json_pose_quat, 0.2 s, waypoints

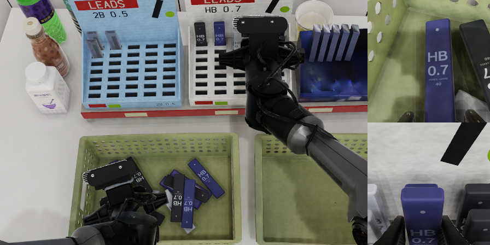R 543 -11 135, 88 6 -48, 6 -100 0, 19. L 257 223 28, 50 32 -81, 42 -90 -11, 30. Camera -3 -3 879, 44 14 -89, 10 -99 -10
{"right": {"position": [0.543, -0.011, 0.135], "rotation": [0.016, -0.859, -0.027, -0.511], "gripper": 0.019}, "left": {"position": [0.257, 0.223, 0.028], "rotation": [0.116, -0.931, -0.187, -0.290], "gripper": 0.030}}

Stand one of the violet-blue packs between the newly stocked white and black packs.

{"right": {"position": [0.543, -0.011, 0.133], "rotation": [0.019, -0.858, -0.028, -0.512], "gripper": 0.007}, "left": {"position": [0.256, 0.222, 0.027], "rotation": [0.116, -0.932, -0.184, -0.291]}}
